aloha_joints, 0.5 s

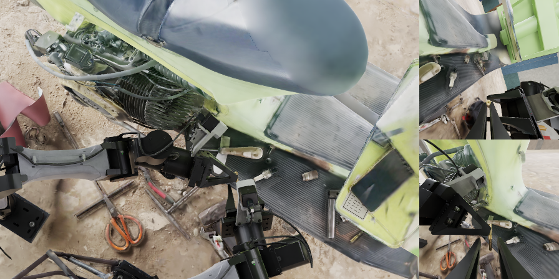R joints -40 77 56 -53 -64 -68, 295 -256 393, 68 61 -41, 65 -76 -7, 30. L joints -47 105 64 28 25 -64, 310 -230 395, 29 -93 -21, -29 -30 91, 6. Camera 144 -279 1593, 17 10 -98, 51 -86 0
[-0.826, 1.826, 1.117, 0.494, 0.430, -1.112, 0.07, -0.706, 1.345, 0.983, -0.917, -1.111, -1.189, 0.33]

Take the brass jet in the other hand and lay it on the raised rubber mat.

[-0.825, 1.820, 1.117, 0.487, 0.430, -1.108, 0.00, -0.709, 1.319, 0.954, -0.868, -1.089, -1.159, 0.33]
